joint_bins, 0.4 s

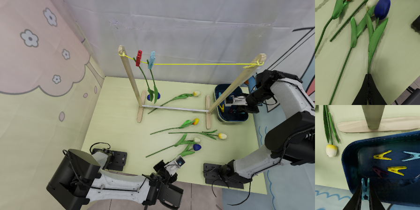R joints -14 113 91 -79 -5 -104, 322 -372 92, -16 13 -98, 99 -1 -16, 16. L joints -103 100 53 -30 -31 -54, 13 -34 36, 46 -32 -83, -68 -72 -10, 3. Camera 58 9 730, 36 9 -93, 12 -99 -5

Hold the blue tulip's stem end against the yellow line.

118 104 132 109 116 122 0 138 132 147 108 125 170 0
